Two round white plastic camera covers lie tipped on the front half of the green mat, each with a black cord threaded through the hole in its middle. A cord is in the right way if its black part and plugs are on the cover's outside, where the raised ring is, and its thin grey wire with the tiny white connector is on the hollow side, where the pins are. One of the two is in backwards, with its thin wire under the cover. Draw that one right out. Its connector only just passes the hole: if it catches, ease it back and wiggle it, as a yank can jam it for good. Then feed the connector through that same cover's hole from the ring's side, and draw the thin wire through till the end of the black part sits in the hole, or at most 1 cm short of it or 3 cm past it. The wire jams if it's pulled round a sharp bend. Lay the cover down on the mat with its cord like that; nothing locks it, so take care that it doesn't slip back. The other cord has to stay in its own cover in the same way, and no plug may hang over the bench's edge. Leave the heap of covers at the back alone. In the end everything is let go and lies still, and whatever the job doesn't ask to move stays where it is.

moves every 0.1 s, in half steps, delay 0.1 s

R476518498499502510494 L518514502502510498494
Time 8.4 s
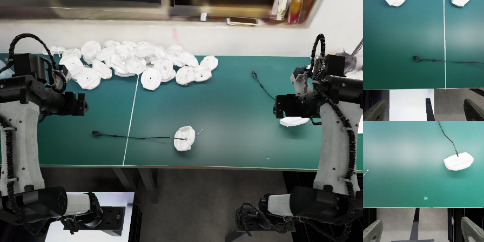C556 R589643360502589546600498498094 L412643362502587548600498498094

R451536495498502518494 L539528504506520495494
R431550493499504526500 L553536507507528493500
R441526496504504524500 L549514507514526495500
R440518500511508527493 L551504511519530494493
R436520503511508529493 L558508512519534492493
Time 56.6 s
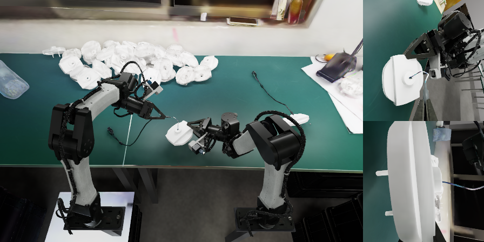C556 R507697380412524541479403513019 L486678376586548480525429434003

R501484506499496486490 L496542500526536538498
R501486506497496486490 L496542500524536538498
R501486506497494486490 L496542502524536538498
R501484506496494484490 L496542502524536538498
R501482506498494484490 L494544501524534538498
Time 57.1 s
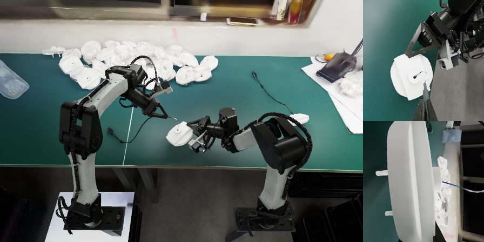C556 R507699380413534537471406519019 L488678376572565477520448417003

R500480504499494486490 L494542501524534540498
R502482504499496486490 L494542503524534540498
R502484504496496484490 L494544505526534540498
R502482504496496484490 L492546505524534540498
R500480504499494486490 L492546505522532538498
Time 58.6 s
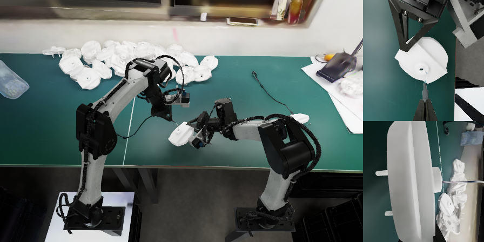C556 R508698381419549531456413524019 L491684376537591482499481402003

R500504498 L494508503
R500504498
R500504498
hold
hold
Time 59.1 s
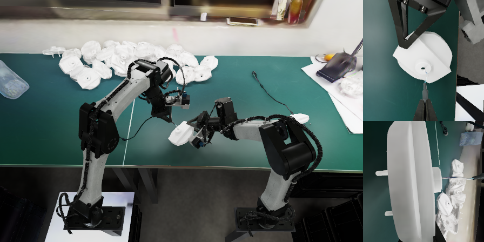C556 R508698381419550530456413524019 L490684376535592481499480402003

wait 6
L502512502
L504522504
L504526504
L508532503
L510536501
L512534501
L512534499
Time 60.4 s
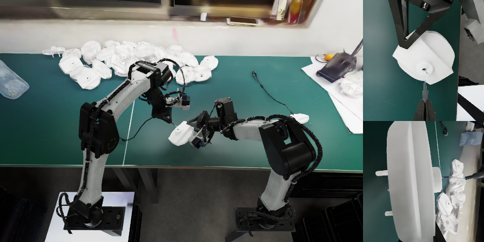C556 R508698381419550530456413524019 L490687376535592481499480402003

L510532497
L509534493
L509526493
L510516495
L510506497
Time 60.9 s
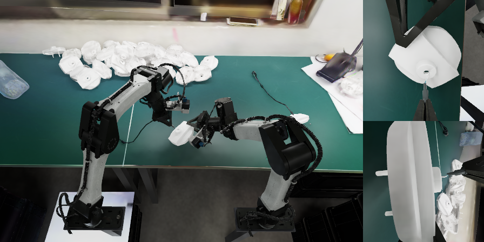C556 R508698381419550530456413524019 L490692376535592480499480402003

L510504495
L509504493
L509504493
L508500495
L508494495
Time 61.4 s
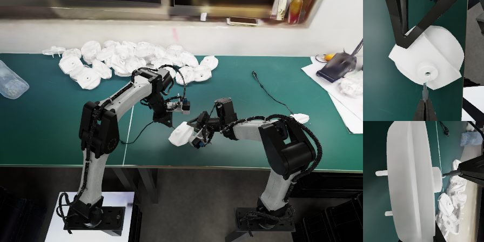C556 R508699380419551530456414525019 L491694375535592480499479402003

R498494502 L506490497
R498494502 L504490498
R498494502 L502494498
R498494502 L496494500
L496494502
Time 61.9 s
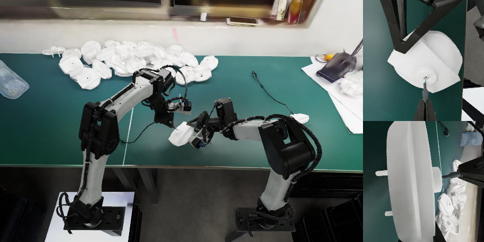C556 R508699380419550530456414525019 L492693375535592481499480402003

L496494500
L496496500
L496496500
hold
hold
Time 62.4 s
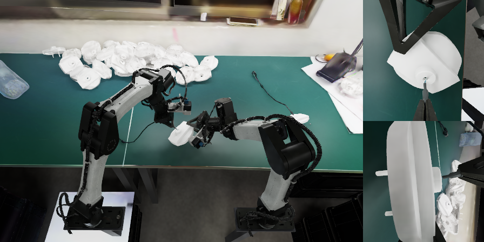C556 R508698381418549530457413524019 L492693375536592482499481402003

hold
R498502500
R496504500
R496504500
R496504502500500500490
R496506502 L502504498
R496506502 L504508498
R496506500 L506512497
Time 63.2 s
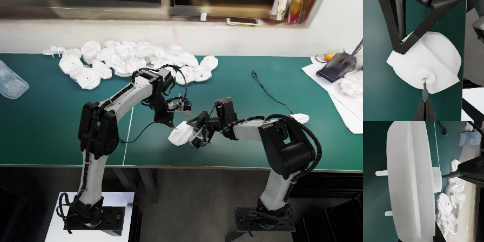C556 R508698381418549530457413524019 L492693375536592482499481402003

R496506500 L510516497
R496506500 L512520499
R498506502 L516524498
R504520502495500511490 L522534500497502508498
R508532501492502519490 L528540501493502513498
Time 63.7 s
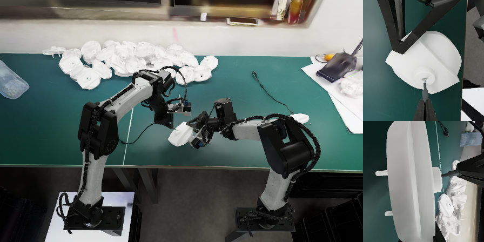C556 R507700381417548529458413525019 L492694374535592482500480402003

R510534499490502521490 L528542501493504515498
R513538493488502521490 L526552501490502517498
R513532491488502519490 L520554498488502519498
R511528491490502519490 L518548498488502517498
R511524491492500517490 L518546498488502517498
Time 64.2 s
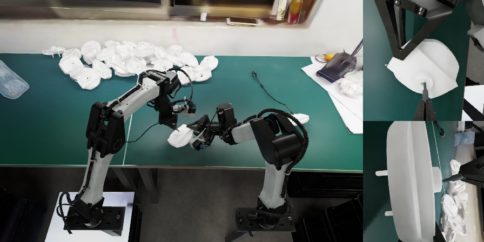C556 R508706381413539528469410531019 L495698375528594479501478403003

R509520491491500515490 L516544496490502515498
R509516489493500511490 L514542495489502513498
R507518489495500507490 L511544493491502511498
R507520489 L511548493491502509498
R507524491 L512552495493502507498
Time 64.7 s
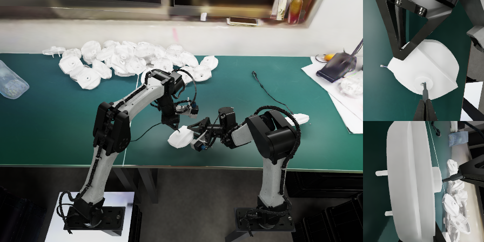C556 R508708381411535528474409532019 L496699375525594477502476403003

R509520489 L512550495493502507498
R509518489 L512548495493502507498
R511518489494500499490 L512548495492504505498
R511518489494500499490 L512548495492504505498
R511518489494500499490 L514548495492504505498
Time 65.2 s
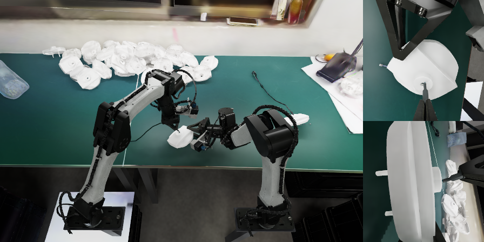C556 R508708381410534528475408531019 L496699375524594477502476403003

R511518489492500499490 L514548495492502505498
R509514491494500499490 L512542495494502505498
R506502495 L508530499
R502494500 L504520504
R502494500 L504520504
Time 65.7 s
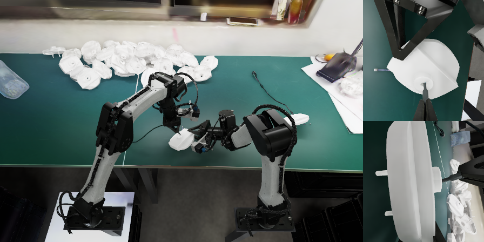C556 R509711380411536527474410535019 L497702374522594475501474403003

R502494500 L504520502
R500494500 L504520502
R500494500 L504520502
R498494500 L502520502
R500494500 L502520502
R498494500 L502520502
R498494500 L502520502
R498494500 L502520502
R498494500 L502520502
R500494500 L502520502
R500494500 L502520502
R498494500 L502520502
R498494500 L502518502
R500494500 L502520502
R500496500 L502520502
R500496500 L496506504
R500496500 L493492509
R498496500 L493492509
R498496500 L493492507
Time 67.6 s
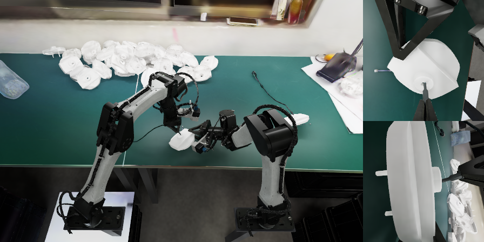C556 R509711380411536527474410536019 L497702374522594474502473404003

R496496500 L490494505
R496496500 L490494505
R498496500 L490494505
R498496502 L490494505
L490494505
L492496503
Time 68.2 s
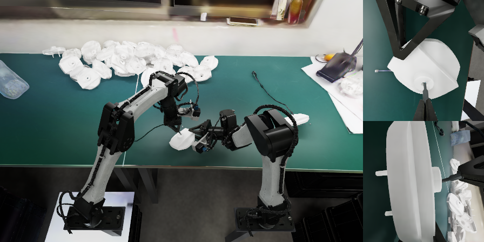C556 R510711380411536527474410535019 L497702374522594474502473404003

L494496503
L494498503
L494498503
L496498502
L496498502
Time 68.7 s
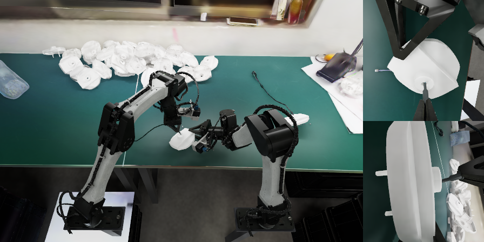C556 R509711380411536527475410535019 L497702374522594474501473404003

L496498500
L496500500
L496500500
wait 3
R504502500
R506502497
R506502497
R504502496
R504502496
R504502496
R504504496
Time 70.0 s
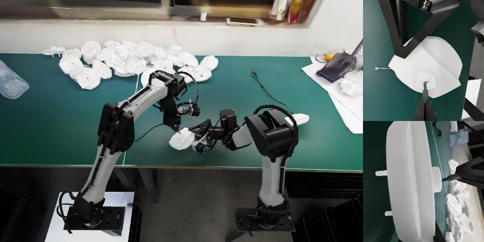C556 R509710380410535527475409534019 L496702375521594475501474404003

R506508495 L504498496
R506508495 L504498496
R504508496 L504498496
R504508496 L504498498
R504508496 L504498498
R504508496 L504498498
R504510496
R504510496
R502508496
R502508496
R500506498
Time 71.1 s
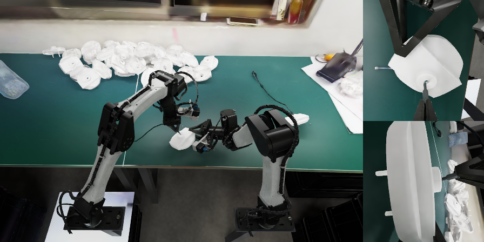C556 R510710380410535527475409533019 L496702375521594474501473404003

R500506498
R500506498
R500506498
R500504500
hold
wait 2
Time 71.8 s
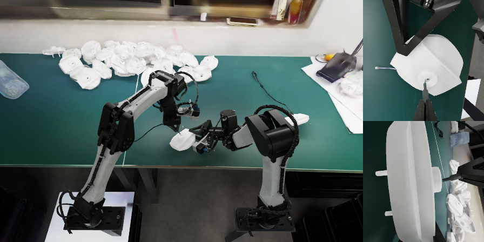C556 R510711379410536526474410535019 L496702375521594474501473404003

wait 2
R499500506
R497500508
R497500508
R497500508
R497500508
R497500508
R497500508
R499502508
R500504504
R500508500
R500508500
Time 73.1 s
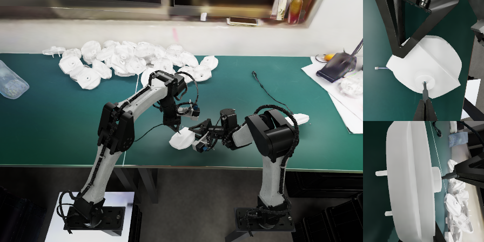C556 R509710380410535527475409534019 L496702375521594474501473404003

R502508500
R502504500
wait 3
L500504500
L500508500498500502498
L502512498
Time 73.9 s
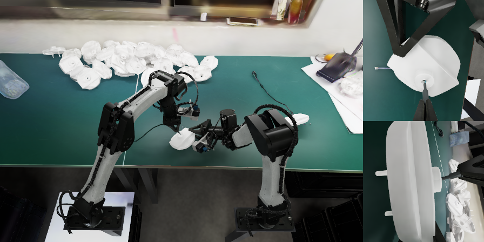C556 R510711380410535527475410534019 L496702374521594474501473404003

L506516497500500500498
L506518497
L508520497
L510516497
L510516495
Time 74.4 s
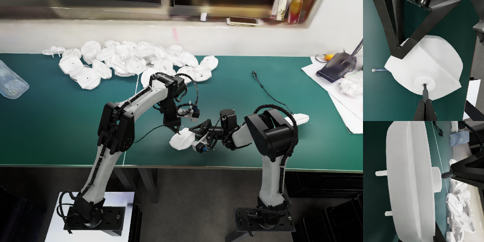C556 R510711380411536527474410534019 L497704374522594473501472404003

L508514495
L506510495
L504506498
L502504498
L502504498
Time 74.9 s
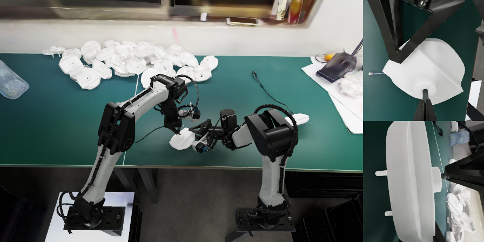C556 R510711380411536527474410534019 L498706374522594473501472404003

L502504498
hold
hold
hold
hold
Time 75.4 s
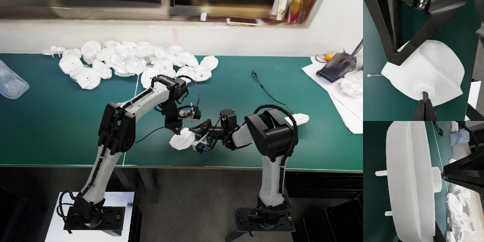C556 R510711380411536527474410534019 L498706373522594473501473404003

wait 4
R500500500500502500514 L498500500500500500520
R500500500500502500514 L498500500500500500520
R500500500500502500511 L498500500500500500514
hold
hold
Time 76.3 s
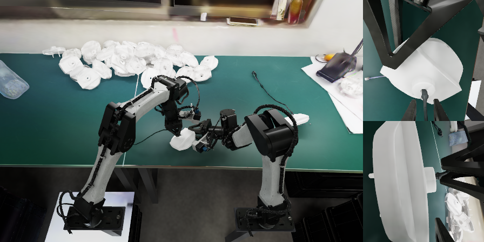C556 R510710380410535527475409534031 L498706373521594473502472404021

hold
R514496497 L498486504506500495507
R525492493 L497474506511500493507
R547478485 L497446510521500486500
R567460483 L498412522534500476500
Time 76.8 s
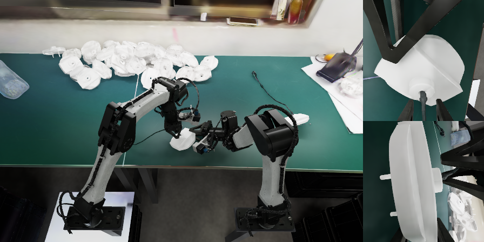C556 R513712379411537528475411537031 L496708372520594473502472404027

R580430476506496501500 L501378532545500467500
R581416468504492502500 L502364536552500462500
R570406461502488502500 L500372540552500462500
R558404454496486500500 L498386542549502465500
R530440457492486501500 L502424538536502474500
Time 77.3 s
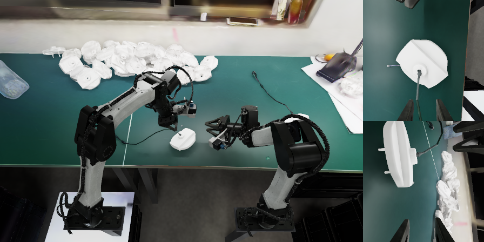C556 R530694377412534533477408533031 L495685374538593498500498400028

R509468469492488501500 L505454532524504481500
R498490478492490501500 L508474523515504488500
R497492486496492500500 L506480517511504491500
R497486492500492502500 L506478516511504491500
R495484494502492502500 L506478516511504491500
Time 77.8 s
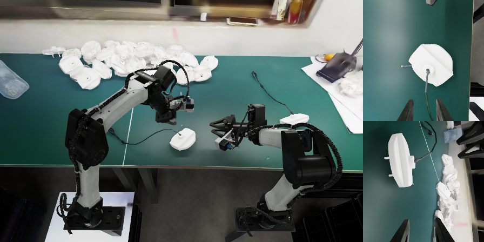C556 R531693373411536529475410536031 L495683376540591502499503400028

R496482498502494502500 L503480514509502491500
R498484500 L503482508505502493500
R500488500 L502484502503502494500
R500492500 L504488498
R500496502 L504492498
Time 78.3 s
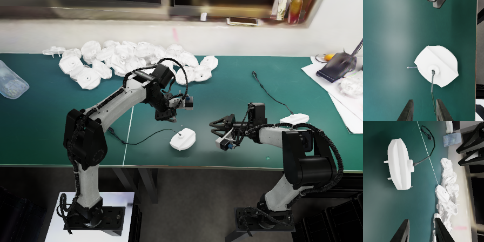C556 R530691373410535527475410535031 L496681378543590505498507400028

hold
hold
hold
L500504500
L500504500
